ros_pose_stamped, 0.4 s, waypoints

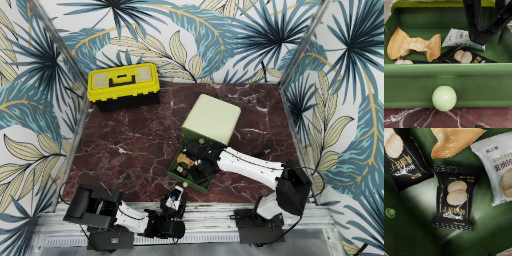R 165 -66 100, 6 11 -99, 46 -89 -7, 58. L 100 22 49, 82 -43 -36, -47 -88 0, 43. Camera -111 -10 962, 50 -2 -86, -3 -100 1
right_pose: {position: {x: 0.1654, y: -0.0663, z: 0.1001}, orientation: {x: -0.971, y: -0.233, z: -0.042, w: 0.046}}
right_gripper: {position: 0.0581}
left_pose: {position: {x: 0.1005, y: 0.0218, z: 0.0495}, orientation: {x: 0.802, y: -0.199, z: 0.547, w: 0.135}}
left_gripper: {position: 0.0434}

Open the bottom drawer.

right_pose: {position: {x: 0.1807, y: -0.0597, z: 0.0679}, orientation: {x: -0.969, y: -0.243, z: -0.043, w: 0.026}}
right_gripper: {position: 0.0574}
left_pose: {position: {x: 0.1024, y: 0.0227, z: 0.0512}, orientation: {x: 0.800, y: -0.195, z: 0.552, w: 0.130}}
left_gripper: {position: 0.0433}
